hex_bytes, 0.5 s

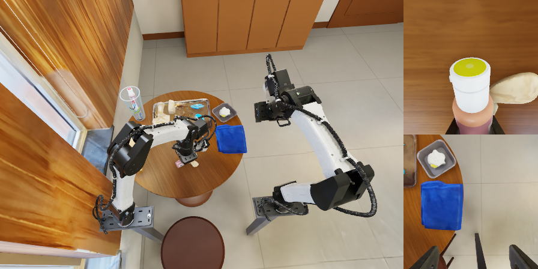R 227 651 495, -4 88 47, 100 0 7, 69. L -100 882 416, -13 99 -6, 49 1 -87, 23. Camera 900, -2 85 53, 100 3 0

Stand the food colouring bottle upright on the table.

80080080080080080042D7DF8165A477DA5B8B1CB0
